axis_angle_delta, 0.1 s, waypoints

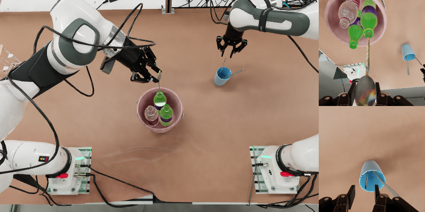R 494 -277 205, -26 -1 -97, -26 -96 8, 38. L 275 65 412, -19 -65 -74, 96 -28 0, 37. Camera -47 49 1027, 32 1 -95, -1 -100 -2

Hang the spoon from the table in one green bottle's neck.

right position: 0.0 0.0 0.0; rotation: 0.82 0.26 -0.50 0.1; gripper: 3.8
left position: 0.0 -0.1 -0.2; rotation: 0.93 -0.28 0.22 0.7; gripper: 0.0
